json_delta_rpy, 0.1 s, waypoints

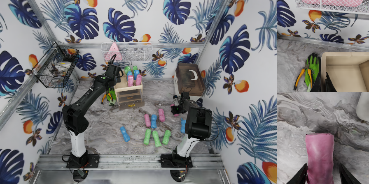R 368 -372 19, 32 5 -95, 17 -98 0, 57. L 520 129 274, 81 15 -57, 18 -98 -1, 8. Camera -116 -58 886, 62 0 -78, 0 -100 0

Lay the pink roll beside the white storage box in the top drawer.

{"right": {"position": {"x": -1.8, "y": 3.0, "z": -8.1}, "rotation": {"roll": 0.5, "pitch": 0.0, "yaw": -0.4}, "grip": 0.18}, "left": {"position": {"x": 1.0, "y": 2.1, "z": -1.0}, "rotation": {"roll": 0.4, "pitch": 0.3, "yaw": -0.2}, "grip": 0.00}}
